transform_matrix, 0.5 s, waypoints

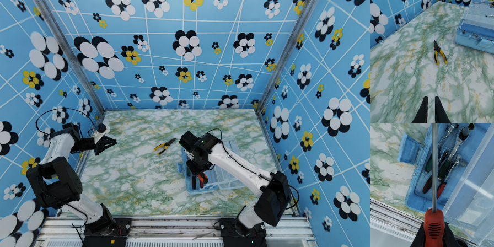R 204 -104 176, 9 4 -100, 50 -86 1, 21. L 342 314 195, 42 -75 -51, -86 -50 2, 11. Camera -114 -53 901, 63 1 -77, 1 -100 -1
right matrix: 0.859 0.504 0.089 0.204 0.503 -0.863 0.042 -0.104 0.098 0.008 -0.995 0.176; gripper: 0.021
left matrix: 0.272 -0.863 0.425 0.342 -0.437 -0.504 -0.745 0.314 0.858 0.017 -0.514 0.195; gripper: 0.011

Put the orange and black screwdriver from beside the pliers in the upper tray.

right matrix: 0.978 0.169 0.124 0.262 0.168 -0.986 0.020 -0.238 0.126 0.001 -0.992 0.180; gripper: 0.000
left matrix: 0.274 -0.863 0.424 0.342 -0.437 -0.504 -0.745 0.314 0.857 0.018 -0.515 0.195
